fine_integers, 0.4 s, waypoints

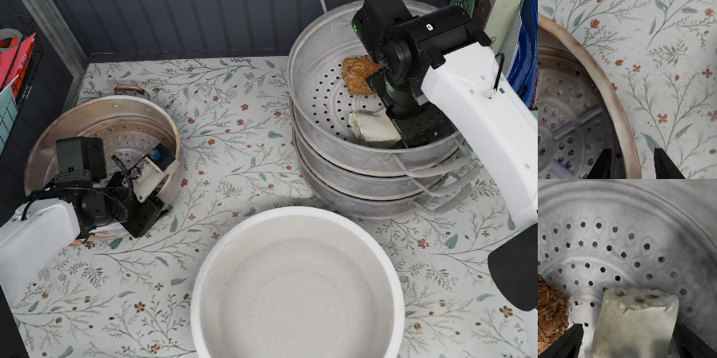R 451 -131 186, 33 -16 -93, -85 -47 -22, 81. L 359 293 62, 46 -28 -84, -64 -76 -10, 38. Camera 3 1 793, 48 11 -87, 6 -99 -10
45091,-13068,18580,-25973,15969,-5789,8081,35917,29284,6200,27274,-10456,8452,3847

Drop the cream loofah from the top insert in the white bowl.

45284,-12899,18699,-25696,15894,-5736,8088,35936,29275,6213,27294,-10484,8422,3788
